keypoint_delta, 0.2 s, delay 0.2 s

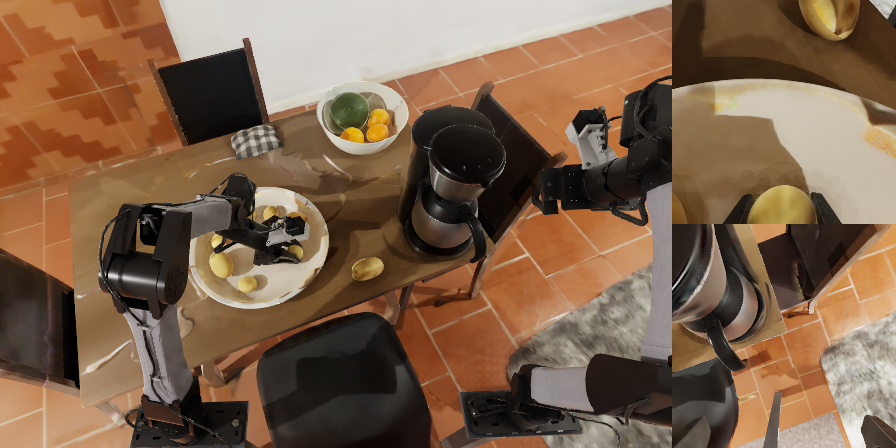R 368 538 415, -2 88 48, 100 0 4, 92. L -105 823 475, 72 69 1, -3 5 -100, 35. Camera 848, -1 83 56, 100 1 0

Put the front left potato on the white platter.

R500500500500500500500500500 L501503501507494533506496463
